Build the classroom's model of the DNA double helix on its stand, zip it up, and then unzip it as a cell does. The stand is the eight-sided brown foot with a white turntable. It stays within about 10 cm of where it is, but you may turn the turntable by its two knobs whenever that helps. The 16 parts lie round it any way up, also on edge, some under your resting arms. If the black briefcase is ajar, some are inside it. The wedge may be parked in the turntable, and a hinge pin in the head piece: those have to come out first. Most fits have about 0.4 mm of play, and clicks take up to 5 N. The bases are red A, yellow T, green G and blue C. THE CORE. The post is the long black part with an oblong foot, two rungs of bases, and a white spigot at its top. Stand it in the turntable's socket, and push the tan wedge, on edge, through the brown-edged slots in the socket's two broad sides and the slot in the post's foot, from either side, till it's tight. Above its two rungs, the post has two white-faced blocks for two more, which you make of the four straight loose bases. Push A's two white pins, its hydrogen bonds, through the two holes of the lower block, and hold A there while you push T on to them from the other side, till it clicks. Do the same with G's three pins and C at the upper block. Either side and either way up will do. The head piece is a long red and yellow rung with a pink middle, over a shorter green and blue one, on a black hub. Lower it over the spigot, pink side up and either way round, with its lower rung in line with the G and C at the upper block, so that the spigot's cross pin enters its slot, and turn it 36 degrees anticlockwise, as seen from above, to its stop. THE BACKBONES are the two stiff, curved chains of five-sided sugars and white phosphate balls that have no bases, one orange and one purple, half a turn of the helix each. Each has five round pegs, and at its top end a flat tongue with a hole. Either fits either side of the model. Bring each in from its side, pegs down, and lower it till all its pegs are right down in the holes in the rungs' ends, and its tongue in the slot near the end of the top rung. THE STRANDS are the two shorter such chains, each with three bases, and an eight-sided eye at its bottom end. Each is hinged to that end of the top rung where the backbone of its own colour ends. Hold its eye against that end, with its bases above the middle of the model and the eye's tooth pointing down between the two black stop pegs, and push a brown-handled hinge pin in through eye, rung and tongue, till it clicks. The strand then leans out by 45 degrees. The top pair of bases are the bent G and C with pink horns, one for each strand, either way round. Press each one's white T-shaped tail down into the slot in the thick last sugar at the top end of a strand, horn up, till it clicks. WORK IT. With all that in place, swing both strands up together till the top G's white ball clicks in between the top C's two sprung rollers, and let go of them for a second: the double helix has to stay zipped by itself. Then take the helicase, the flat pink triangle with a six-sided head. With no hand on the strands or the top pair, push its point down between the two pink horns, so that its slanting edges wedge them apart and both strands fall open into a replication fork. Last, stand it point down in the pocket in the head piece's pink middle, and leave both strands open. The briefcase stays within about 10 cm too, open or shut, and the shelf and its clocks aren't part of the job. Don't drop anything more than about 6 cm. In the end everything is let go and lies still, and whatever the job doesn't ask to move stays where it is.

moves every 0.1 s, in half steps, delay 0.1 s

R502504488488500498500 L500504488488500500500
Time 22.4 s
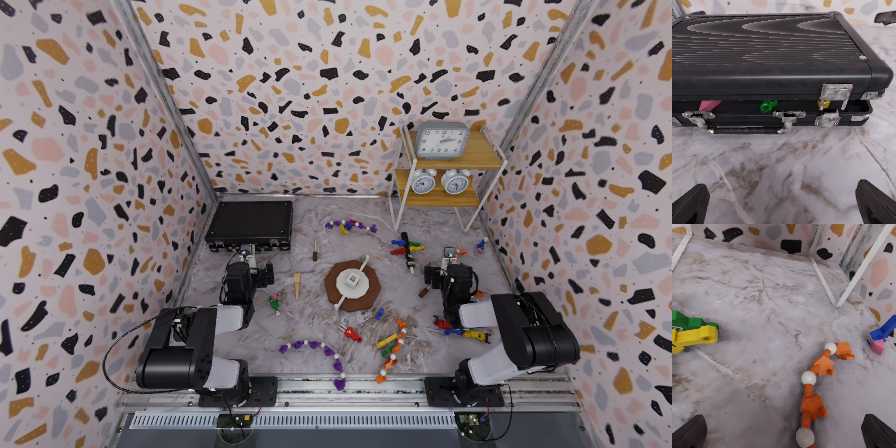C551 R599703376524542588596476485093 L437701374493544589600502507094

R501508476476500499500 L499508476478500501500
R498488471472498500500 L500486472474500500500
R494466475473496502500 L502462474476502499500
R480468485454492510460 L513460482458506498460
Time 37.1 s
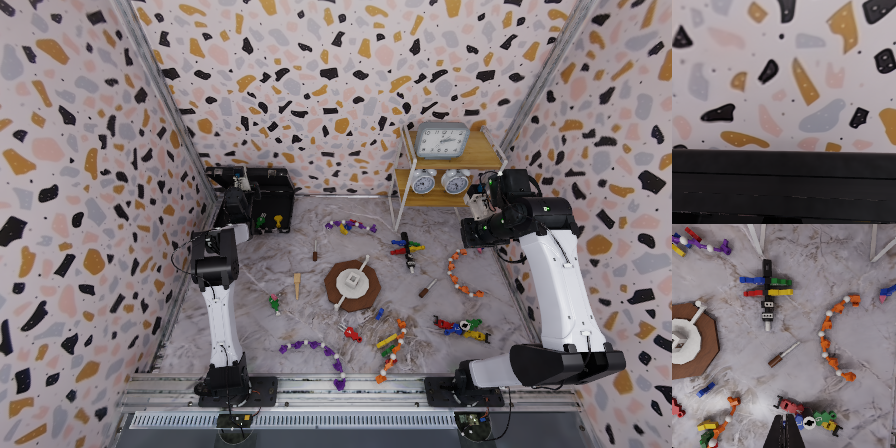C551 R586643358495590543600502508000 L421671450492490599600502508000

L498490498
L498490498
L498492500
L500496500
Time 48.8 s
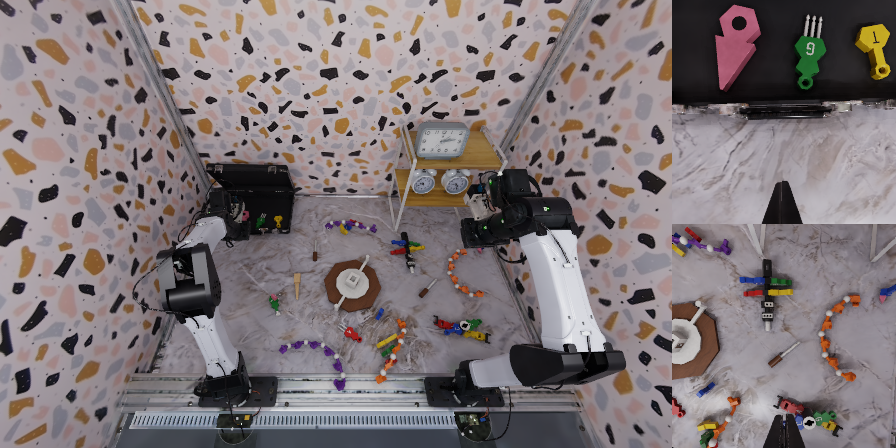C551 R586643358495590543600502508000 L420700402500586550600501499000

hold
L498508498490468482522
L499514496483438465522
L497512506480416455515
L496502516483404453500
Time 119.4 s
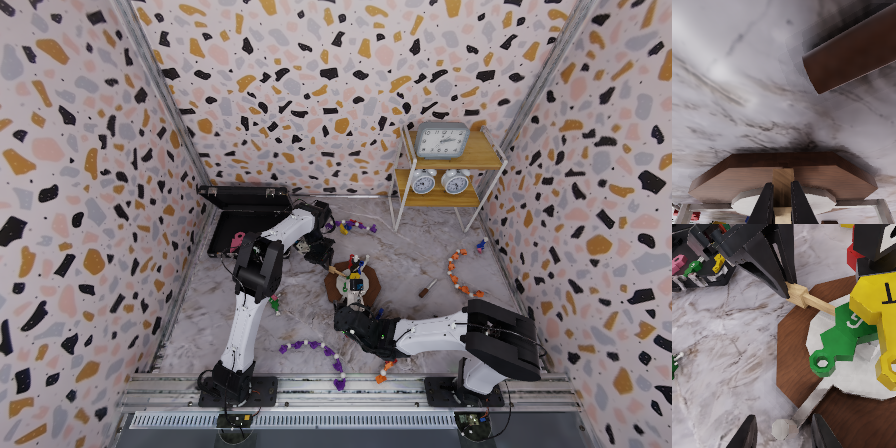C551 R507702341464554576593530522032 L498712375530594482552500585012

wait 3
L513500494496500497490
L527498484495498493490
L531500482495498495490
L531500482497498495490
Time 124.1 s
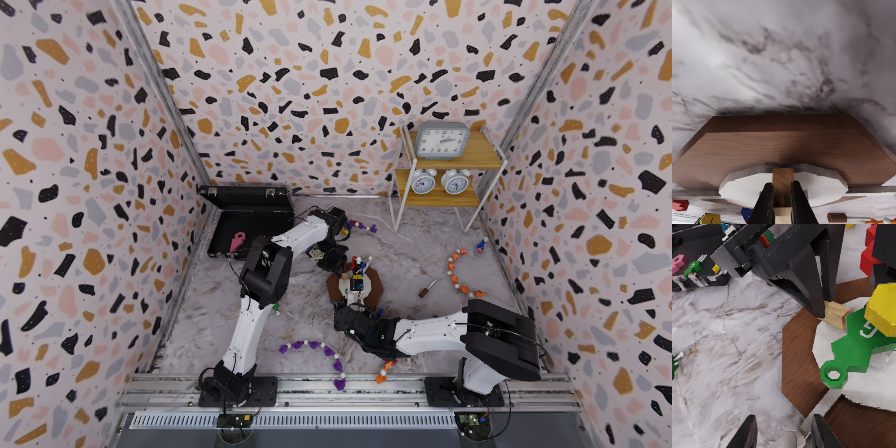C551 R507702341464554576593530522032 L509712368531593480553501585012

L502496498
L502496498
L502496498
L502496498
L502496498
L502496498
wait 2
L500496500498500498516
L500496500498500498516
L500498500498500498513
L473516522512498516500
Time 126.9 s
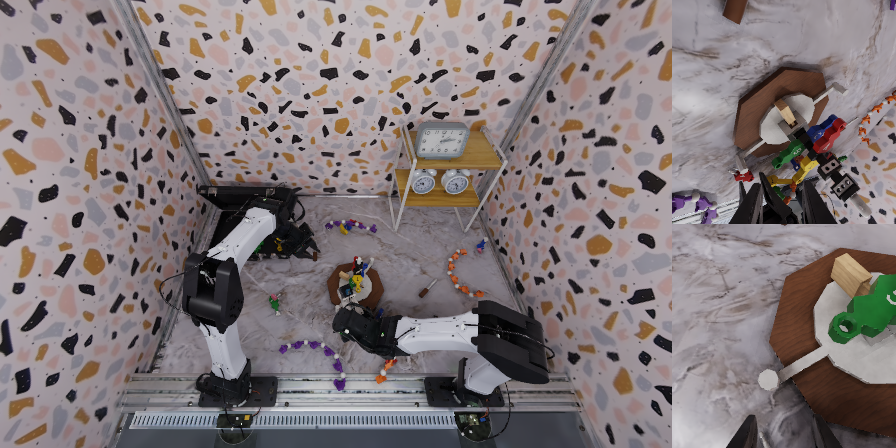C551 R511707334469571563590500543032 L486681369557582504573448543027

R491476493500492500500 L379438483594558520500
R491476495 L384442479596556524500
R488476496 L391450470596554532500
R488474498 L398456467596552538500
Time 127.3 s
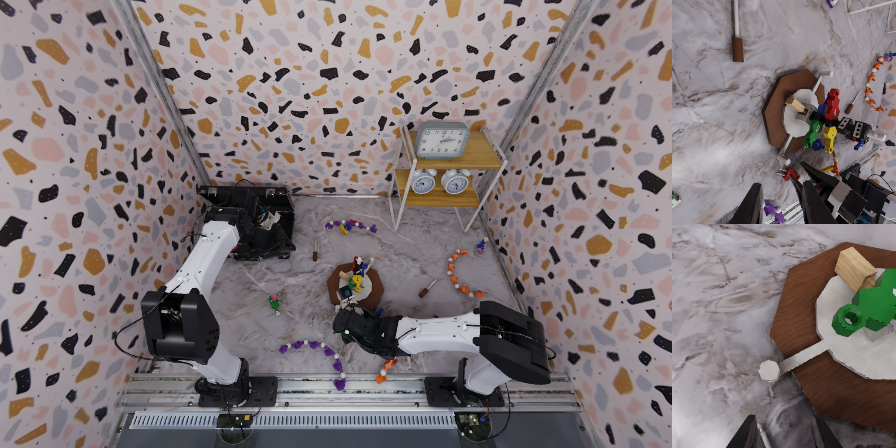C551 R511707333470573562589498546032 L469670364561576523578438499027

R488476498 L406464462592548546500
R492484499 L413470461592544550500
R498496498 L419480460581536552500
L425486461573528553500
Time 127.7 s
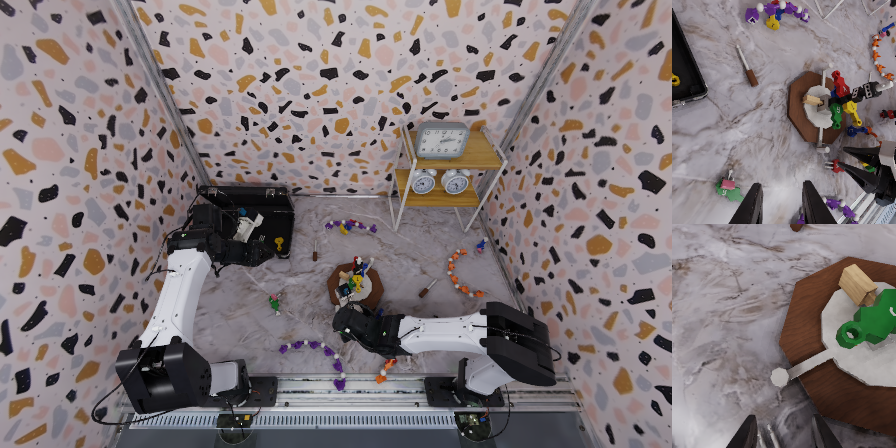C551 R510704333467571562588500547032 L456663356559569542580458458027

L436494468558518549500
L445500476546510545500
L454504485533504537500
L457508492528500532500
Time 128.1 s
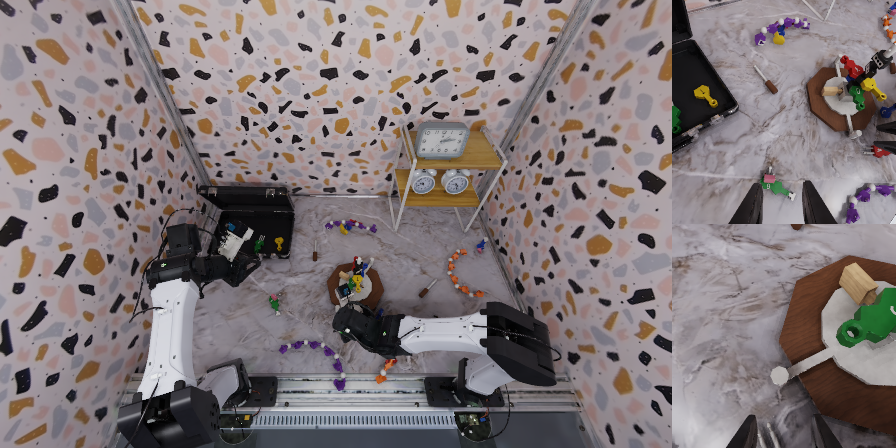C551 R510704333467572562588500547032 L450660348553564555579484441027

L464508501518498527500
L469508506511496522500
L472506510507494519500
L472508510506492517500
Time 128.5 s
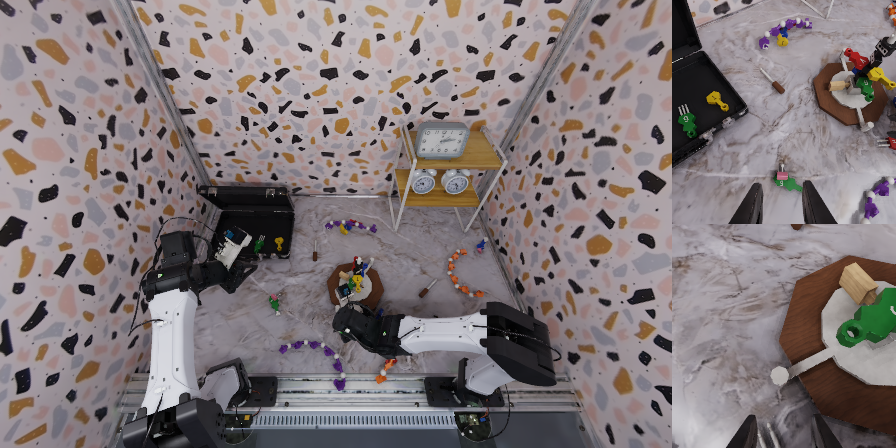C551 R510704333467572562588500547032 L448660347552563558578494438027

L472508510504490515500
L472508510504490515500
L475508508504490515500
L479508505502492512500
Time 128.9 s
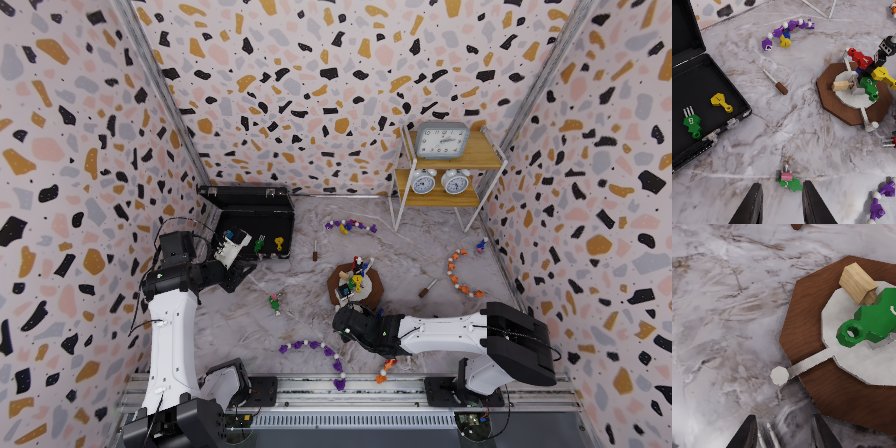C551 R510704333467572562588500547032 L447660348549563560579497439027

L483506504501494510500
L488506502499496506500
L494504501
hold
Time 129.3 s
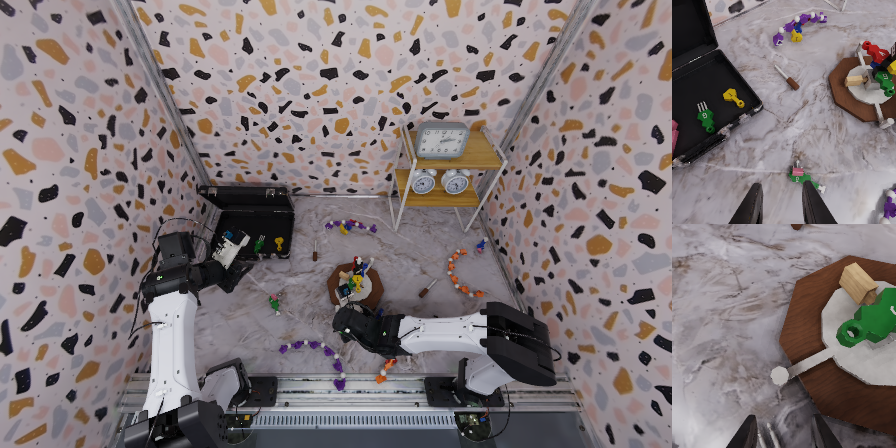C551 R510704333467572562588500547032 L445661348545564562581501441027

hold
hold
hold
R490508513502504502500
R481514521503506505500
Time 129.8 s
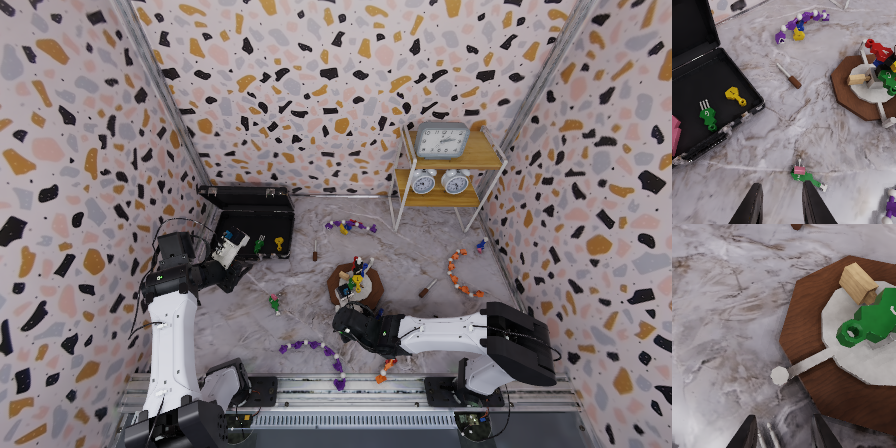C551 R510704333467571562588500547032 L445661348544564562581501441027

R476516527503506507500
R478520529501508504500
R480512529501508504500
R484508530501508504500
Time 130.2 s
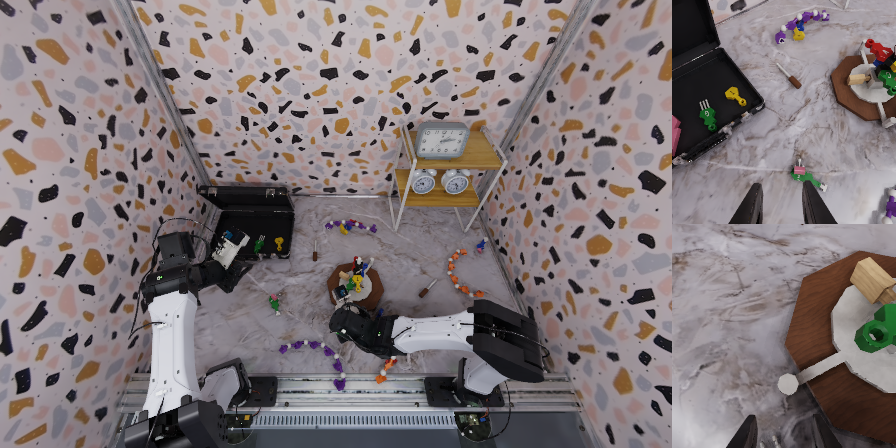C551 R507707334467571562588500547032 L445661348545565562581501441027

R490510529502508502500
R492512525502508500500
R493514523500508500500
R492514525500508500500
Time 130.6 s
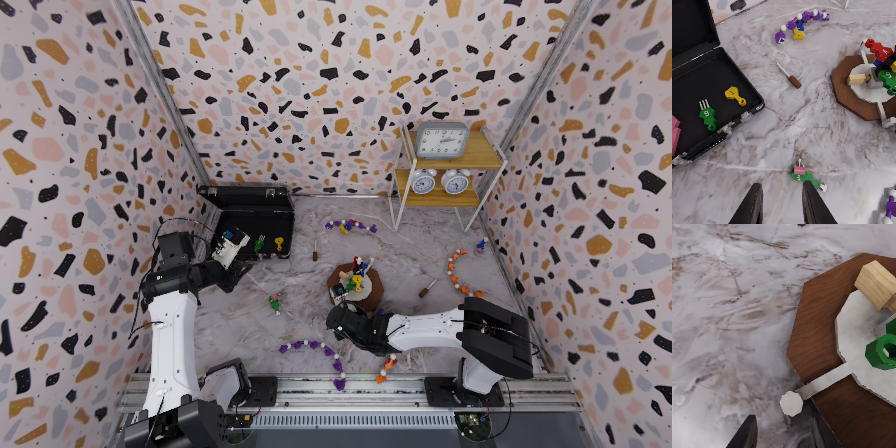C551 R506709336468571562589500546032 L445661348545565562581501441027

R495512523500508500500
R497508520502506500500
R498504516502506500500
R498502516
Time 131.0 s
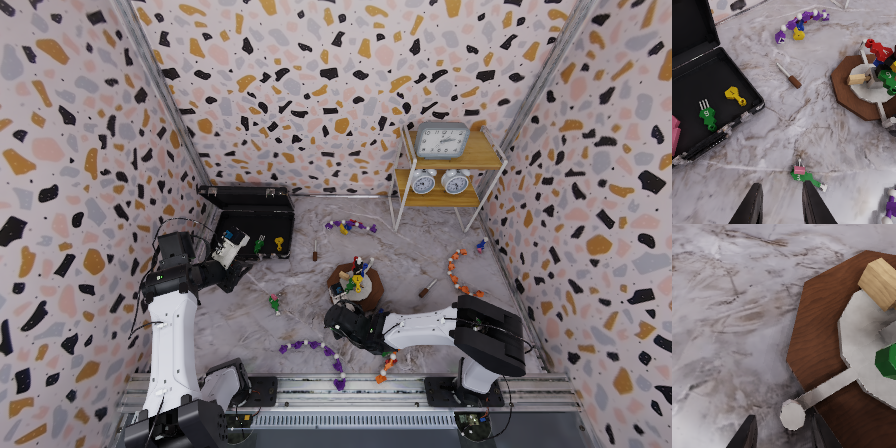C551 R505710337469571563589500545032 L445661348545565562581501441027

R500502516
R500504516
R500502514
R501500510
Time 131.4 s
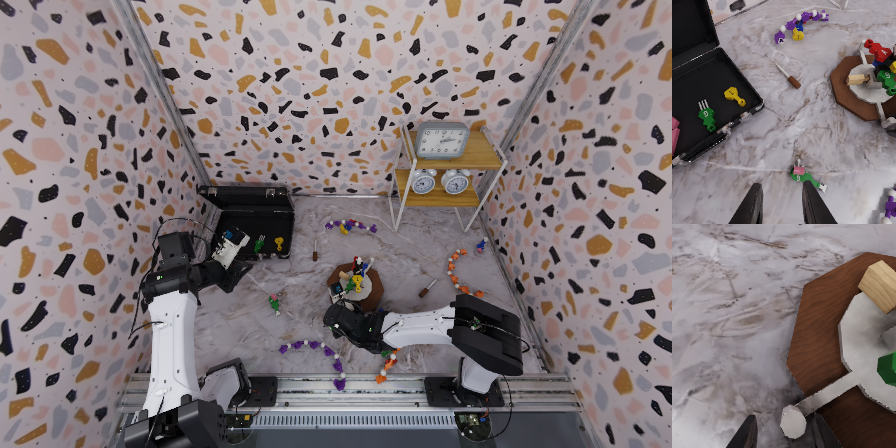C551 R505711338469571563590500544032 L445661348545564562581501441027

R501498504
hold
hold
hold
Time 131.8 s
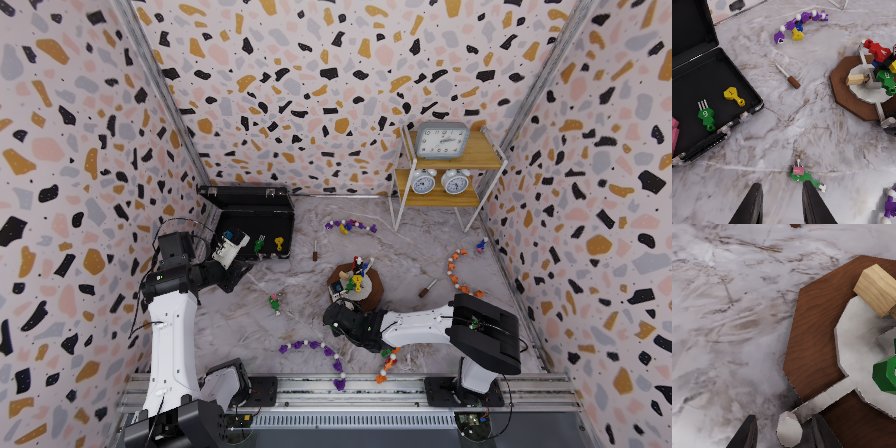C551 R505711339470571564590500543032 L445661348545564562580501441027

R500502500500500500495
R500502500500500500495
R500502500500500500494
R500502500498500500494
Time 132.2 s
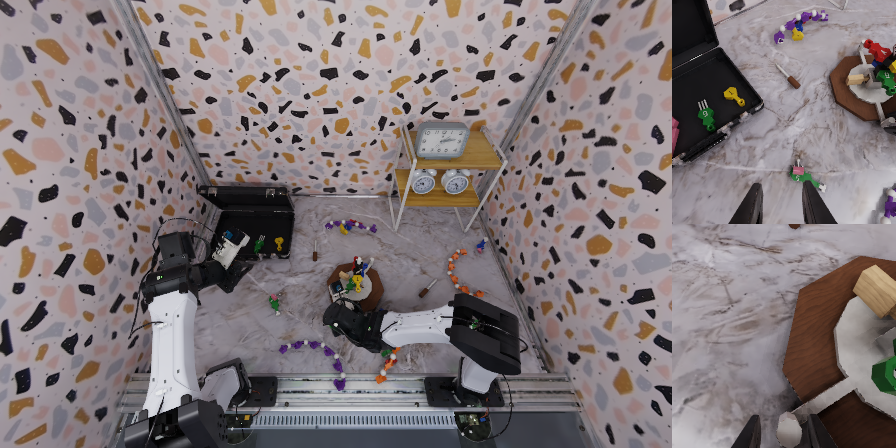C551 R505711339470571564590500543026 L445661348545564562580501441027

R502502500498500500494
R502502498498500500494
R500502498498498500494
R501502496500498500494
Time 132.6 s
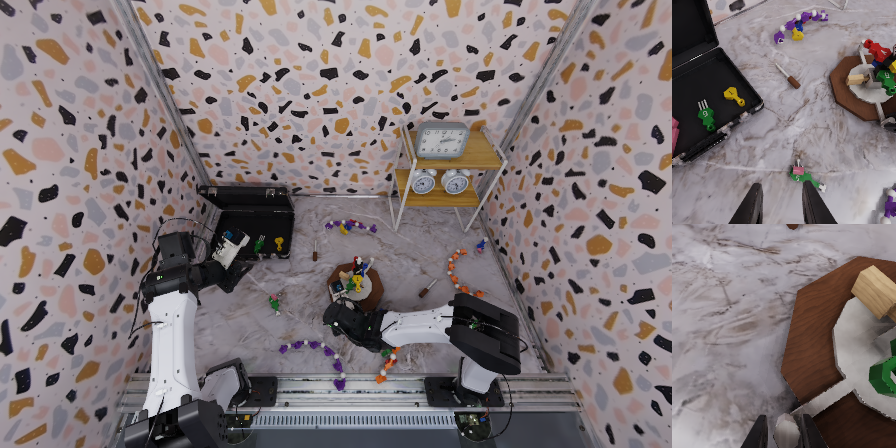C551 R505711339470571564591500542018 L445661348545564562580501441027

R501502496500498500494
R499502496498498500495
R499502496498498500495
R499502496500498500495
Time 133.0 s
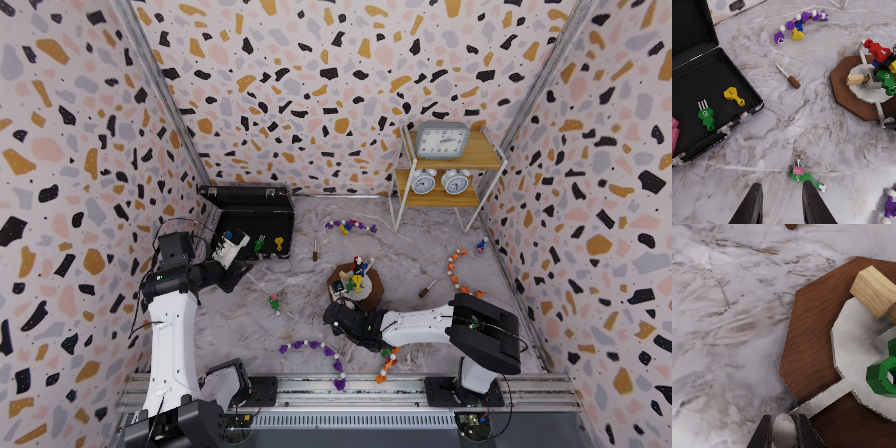C551 R505711339470571564591500542014 L445661348545564562580501441027

R499502496500498500495
R494496485500474502507
R490492474502450502500
R501492468502438502500
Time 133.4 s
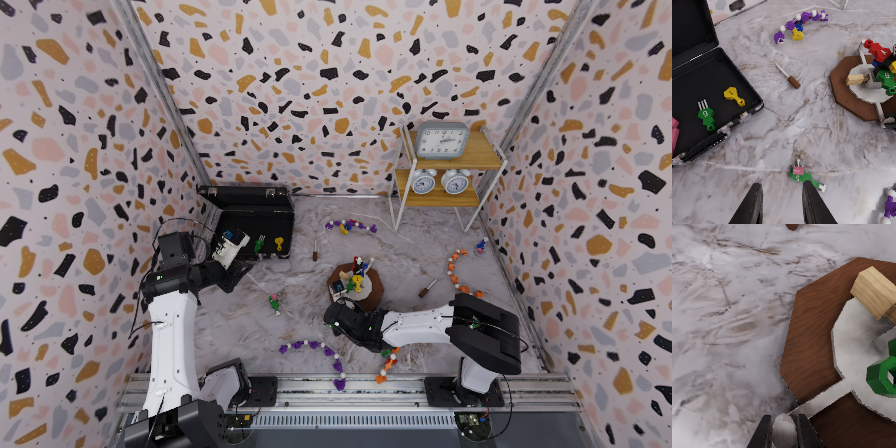C551 R506711339468570564590500545014 L445661348545564562580501441027

R507492465502434500500
R515494466502438500500
R521496469502440498500
R526498473500446498500
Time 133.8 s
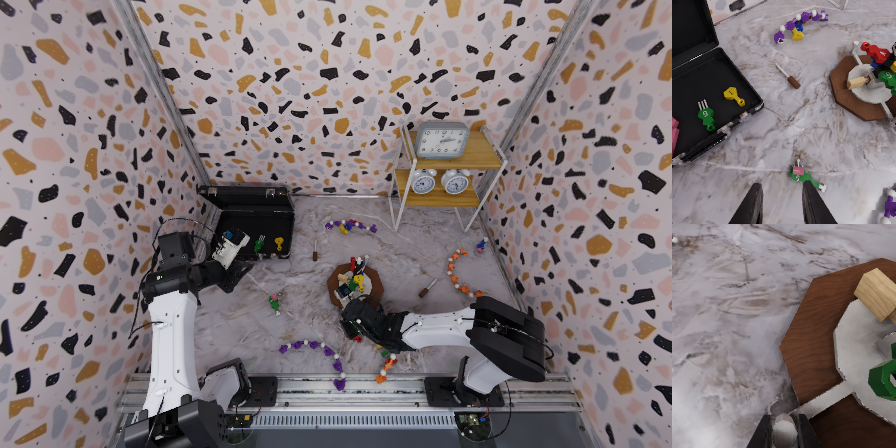C551 R511711336454570554577500564014 L445661348545564562580501441027

R531500478500450498500
R537502485500454498500
R540502490500458498500
R527502492500470498500
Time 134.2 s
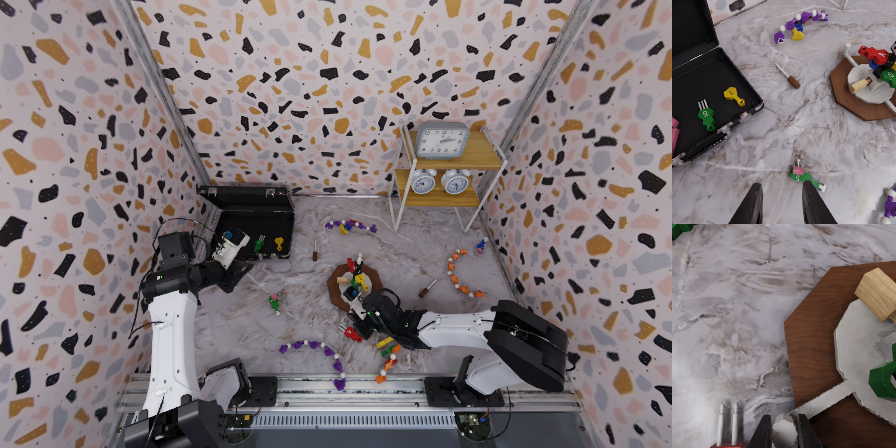C551 R516711334444571543561500580014 L445661348545564562580501441027

R517500492500482498500
R509500495500492498500
R507500495
R507500497
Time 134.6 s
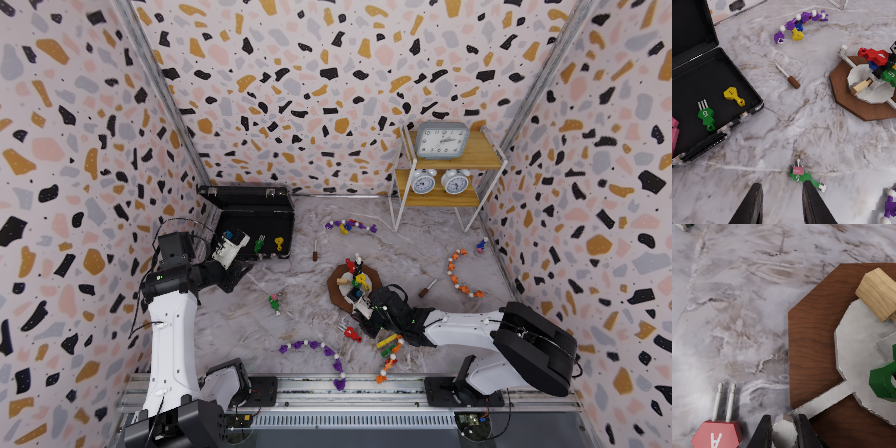C551 R518711334440571538554500584014 L445661348545564562580501441027

R508500497
R507500497
R507502497
R503500496
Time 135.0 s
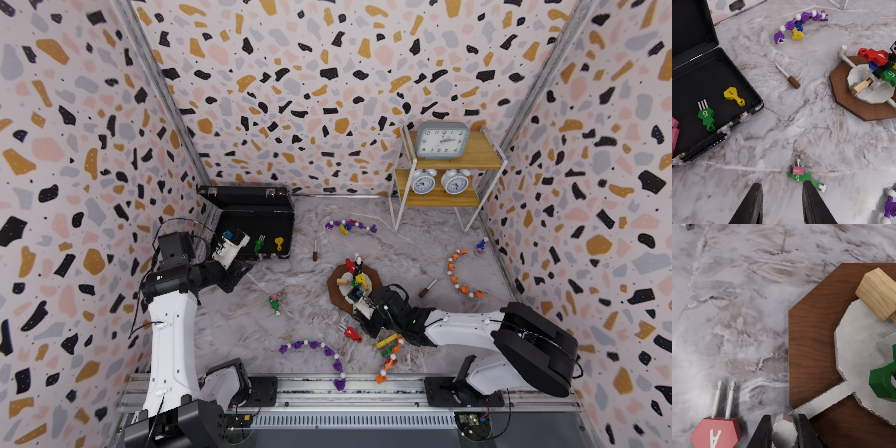C551 R519711334440571537553500585014 L445661348545564562580501441027

R503500496
R503500496
hold
hold
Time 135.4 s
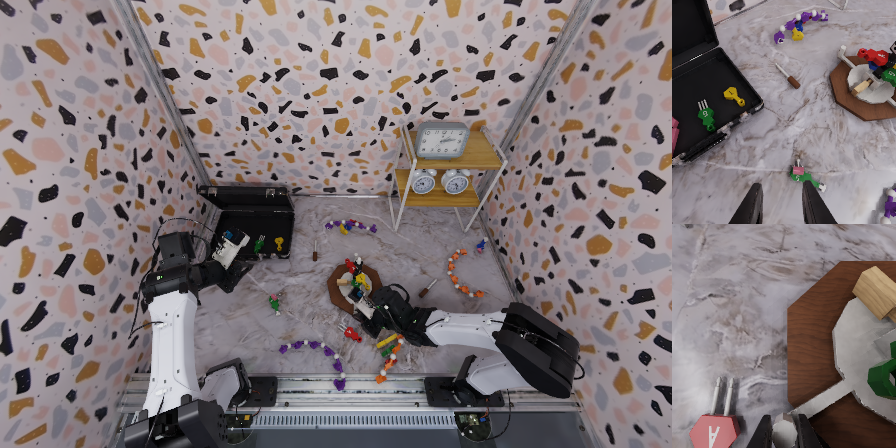C551 R519711334440571537553500585014 L445661348545564562580501441027

hold
hold
hold
R498500500500500502516
R498500500500500502516
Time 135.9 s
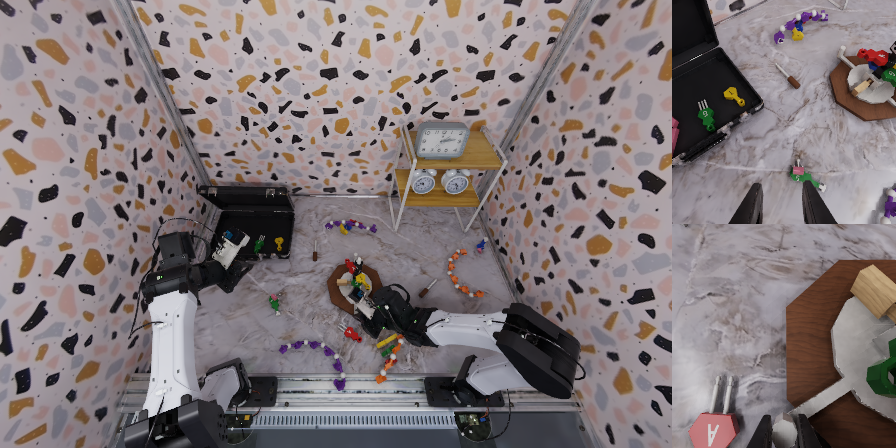C551 R520711334441571537553500585020 L445661348545564562580501441027

R498500502500500502510
R495498503
R495498503
R495498503
R504486499503502505500
R515476496507502507500
R520468491509502509500
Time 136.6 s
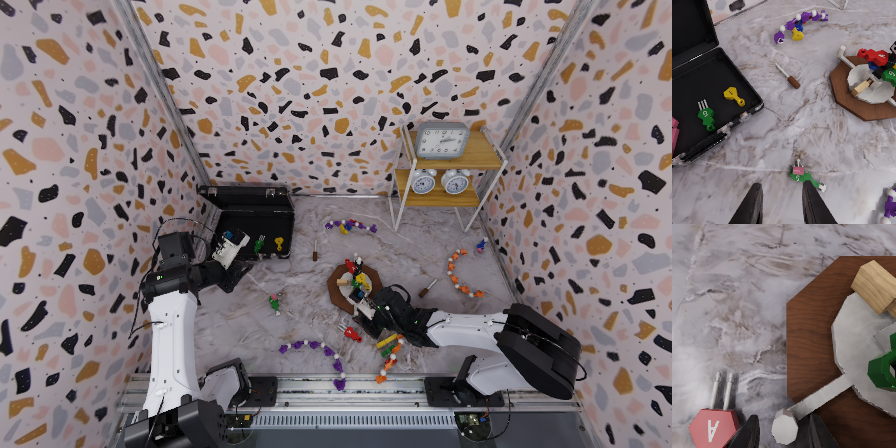C551 R521710333440571538553500585029 L445661348545564562580501441027

R520466489508502511500
R525476481507500509500
R534488475505498505500
R530484486500498498500
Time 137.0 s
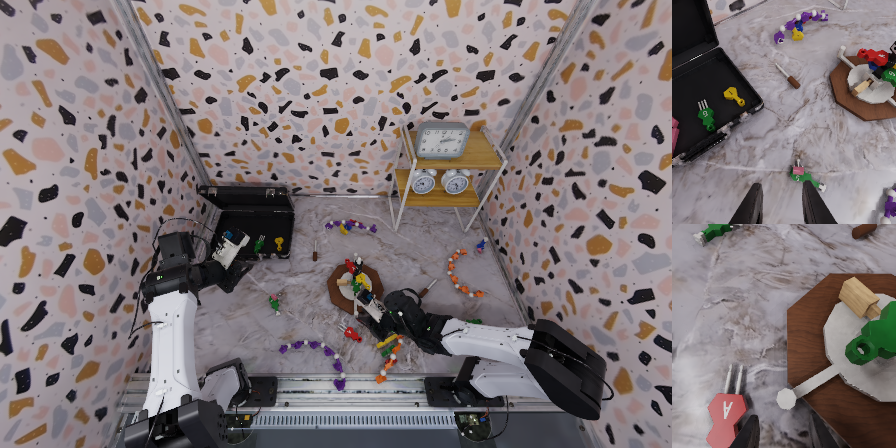C551 R524705330436564541553499585029 L445661348545564562580501441027

R524480501497498493500
R516470518495500491500 L515520506492512513524
R508458527495500491500 L530540514486526526524
R508450527497500493500 L562558519478544537512
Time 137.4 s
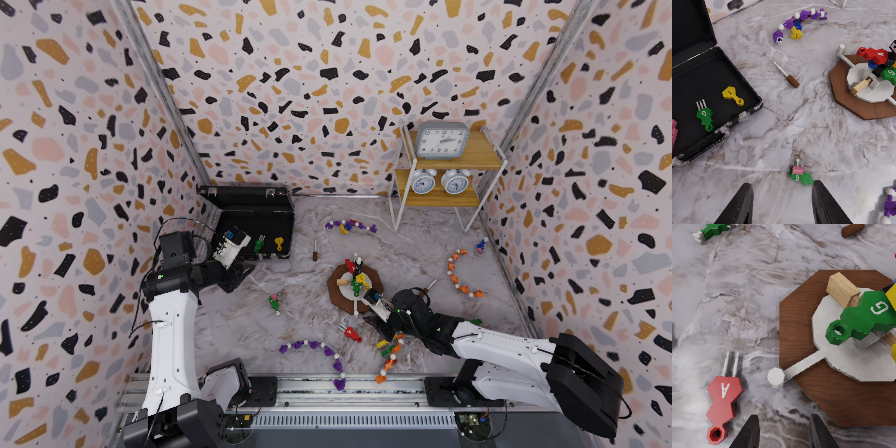C551 R527701332438566542554498584029 L448663348547567557577501436051

R516452527 L578566521479556546500
R523460524497498493500 L593568511481562550500
R525462522497498493500 L598568504487564551500
R533462523497498493500 L600568492491566551500
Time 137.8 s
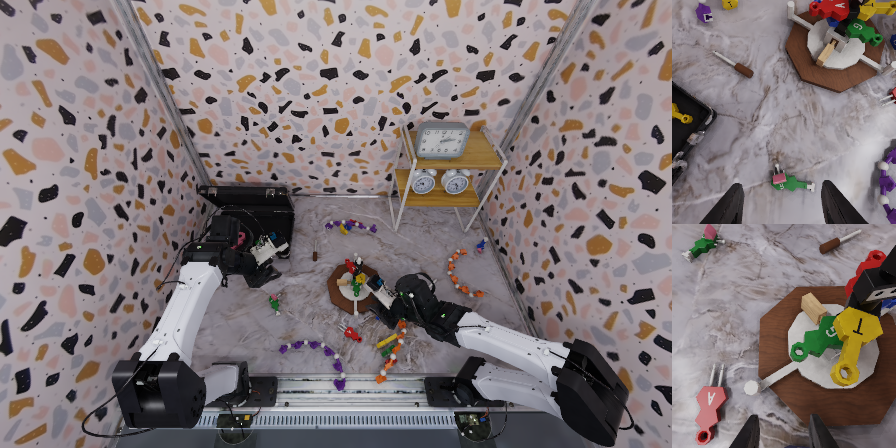C551 R530694338440567543556497583029 L467675350548583529548503412051

R543464526497500495500 L599570486493566551500
R551468524495498495500 L597570474497568550500
R552474518491496493500 L596568465501568551500
R573464515489496494500 L592568453505570549500
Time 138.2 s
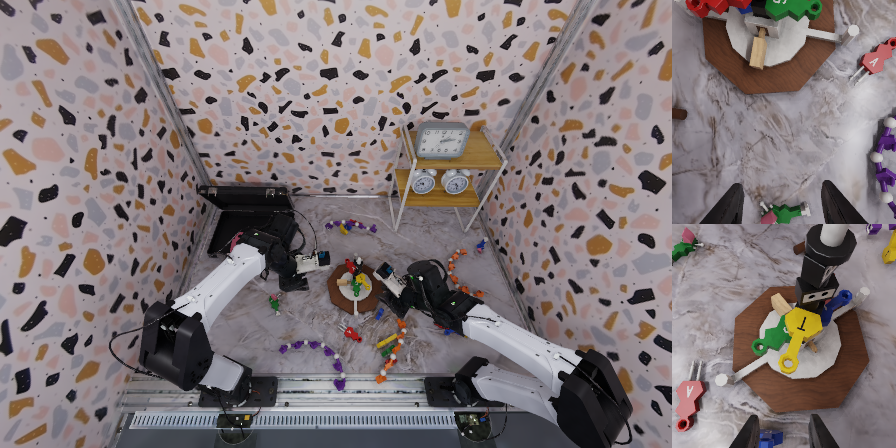C551 R538689343443569544559497581029 L485685346537592509513504401051

R595454516486500496500 L590566448507570550500
R611440512488504500500 L584566437510568546500
R611434500489504505500 L581566431510566544500
R607428487495508507500 L564558433511558536500
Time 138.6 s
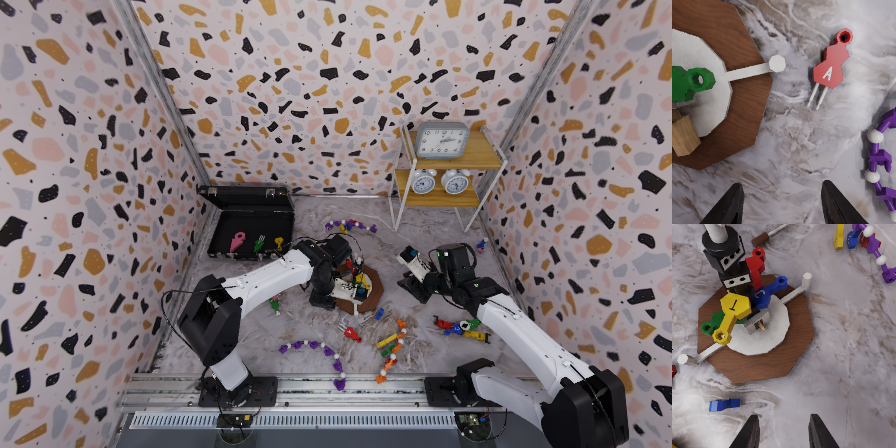C551 R558680351448571547567500574029 L505698333515599498467503406051

R606426483497512510500 L553548441510548530500
R598424478503514510500 L532538458509536523500
R592424479505516511500 L524530471508526517500
R566438475505512509500 L508518489506516513500
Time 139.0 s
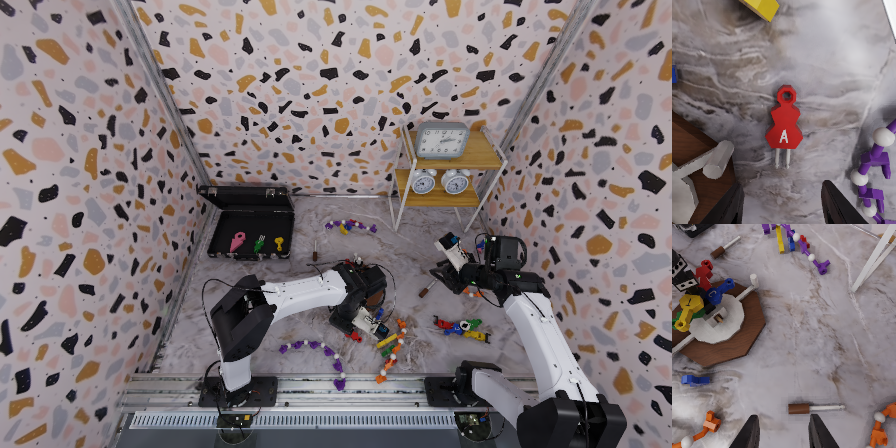C551 R576669352454568556577500564029 L514705322505600497447500415051

R548448475505510507500 L500510500507508509500
R517468478501500506500 L497502508507504507500
R499480482499496506500 L497502508505502507500
R490488488499494506500 L497502506505502505500
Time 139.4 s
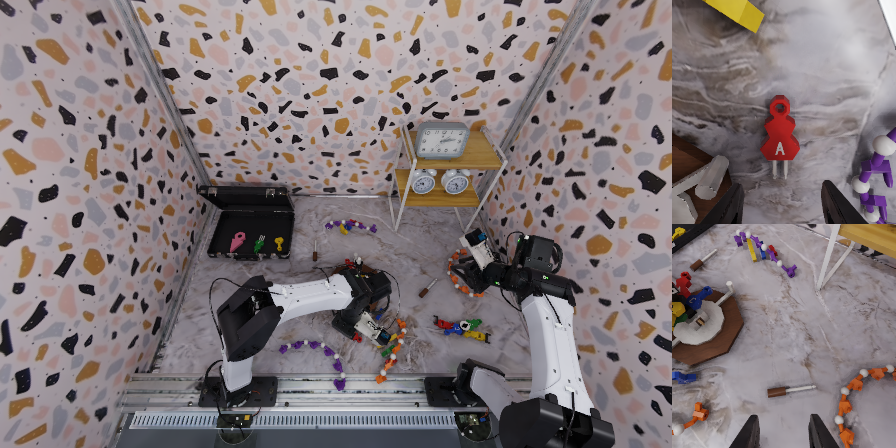C551 R586663350458566562582498557029 L515706321502600498444500417051

R489490490499494506500 L495504505503502507500
R491490493499496506500 L493504503503502507500
R493490495499496504500 L494504501
R494490497 L494500499
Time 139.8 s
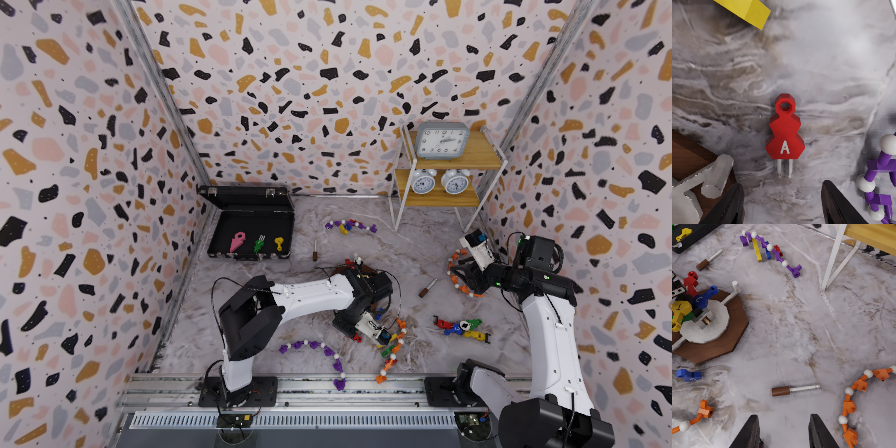C551 R585662349456566561581500559029 L515707322501600500443501418051

R496494497 L494498499
R498498500
hold
hold
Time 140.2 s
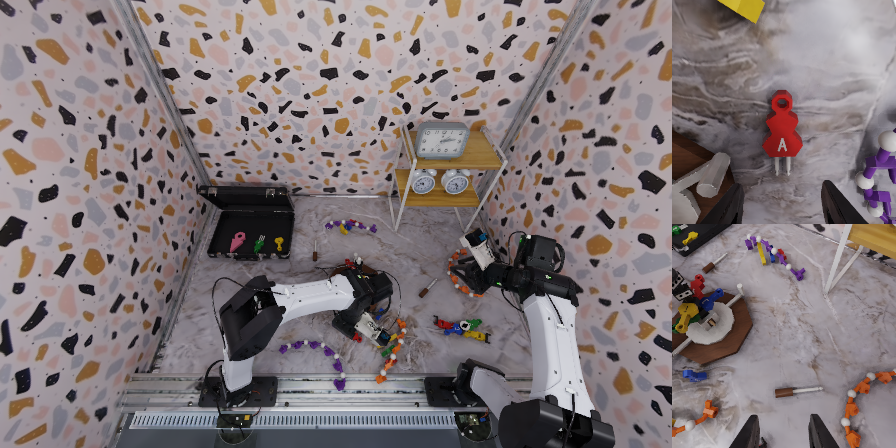C551 R585661349455565561580501559029 L515707322499600501443500418051

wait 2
L512514504501502494500
L519528507503502492500
L521536507505502491500
L512544502
L505542497500502498500
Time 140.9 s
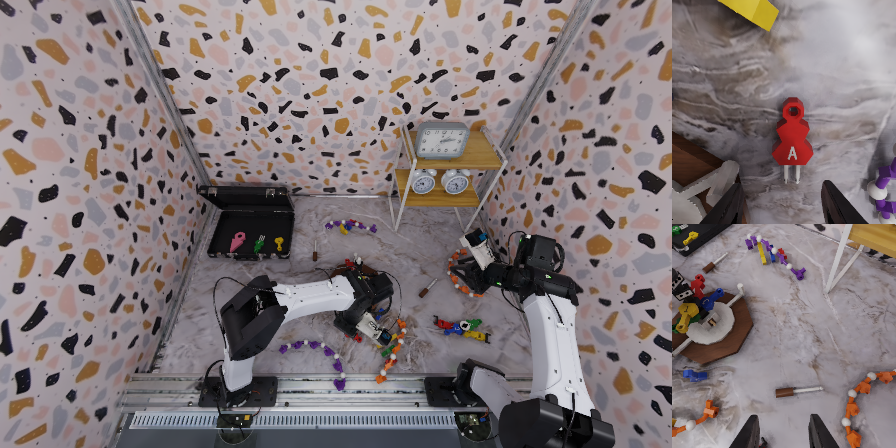C551 R585661349455565561580501559029 L516709323502600502442503418051

L503536496
L501532496
L497530493500502502500
L495530491
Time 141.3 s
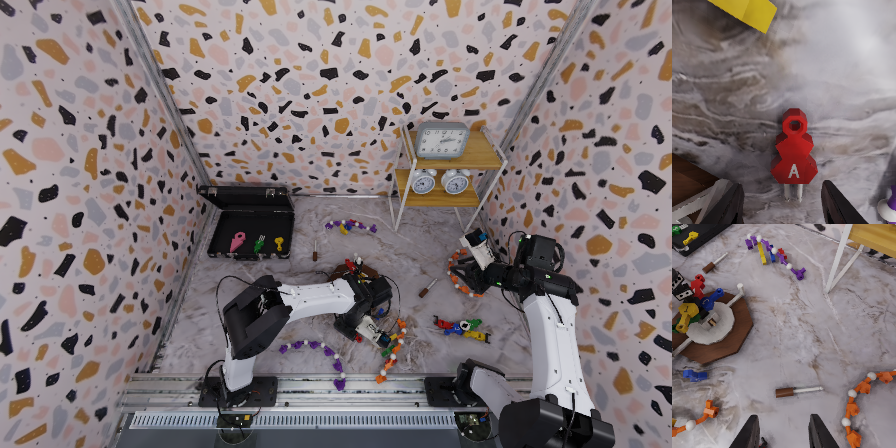C551 R585661349455565561580501559029 L517713323503600502442503419051

L495530491497502504500
L493528491
L495524493
L495518495
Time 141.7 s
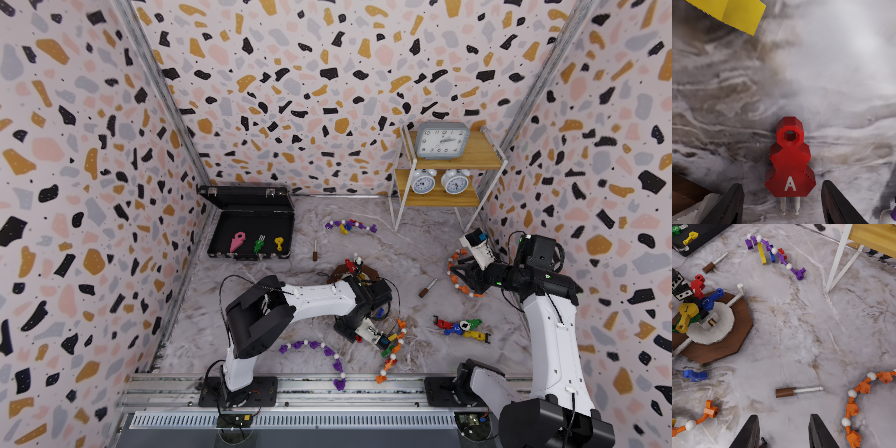C551 R585661349455565561580501559029 L516715322501600502441502419051

L495516495
L497514495
L495514493
L495514495
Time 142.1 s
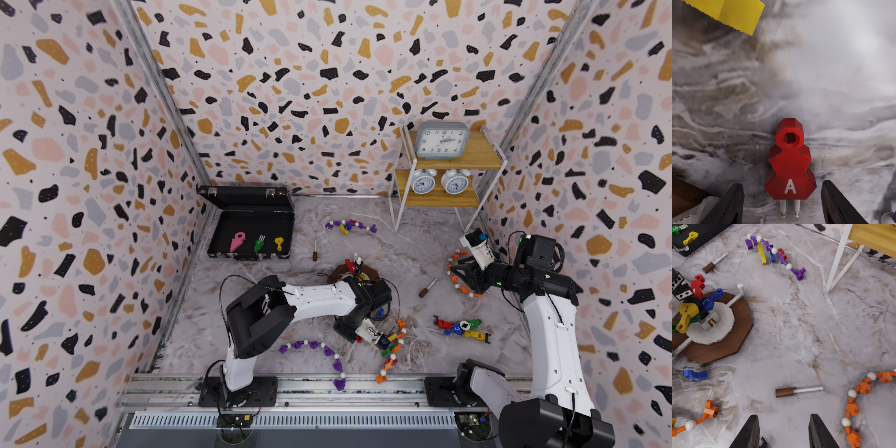C551 R585661349455565561580501559029 L516716322502600502441502419051

L497512495
L501508496
L500502498
hold
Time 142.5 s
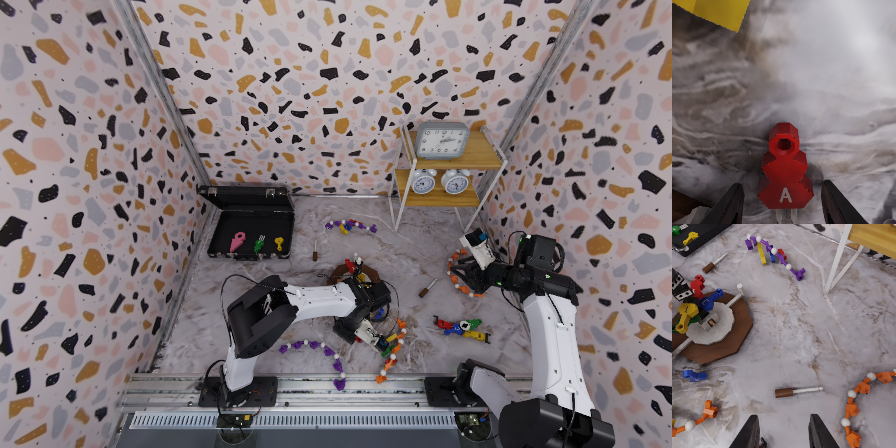C551 R585661349455565561580501559029 L516717322501600501441502419051

hold
hold
L500498500500500500460
L500498500500500500460
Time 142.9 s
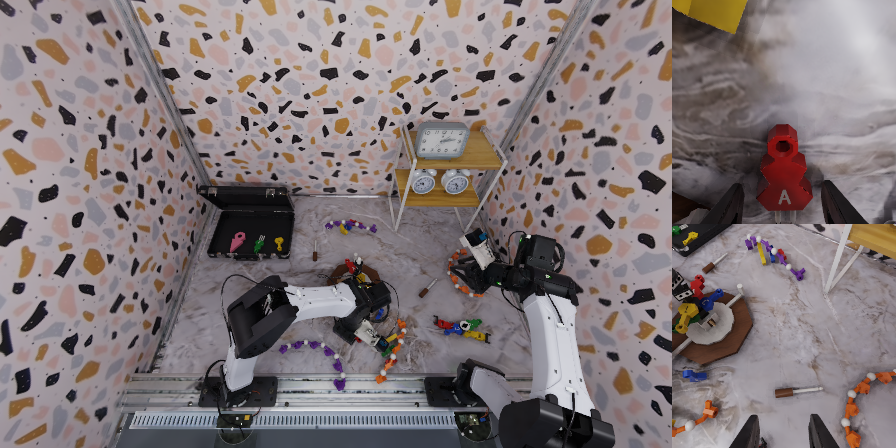C551 R585661349455565561580501559029 L516717322501600501441502419041

L500500500500500500469
L500498500500500500469
L500498500500500500468
L492484497497500504490
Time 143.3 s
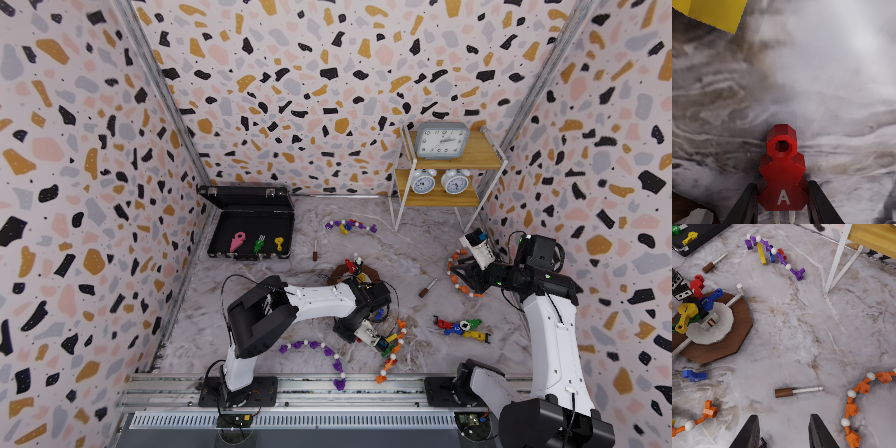C551 R585661349455565561580501559029 L516717322501600501441502419032

L485470492497500506490
L491454495
L502442500500500498490
L511430506503500492490
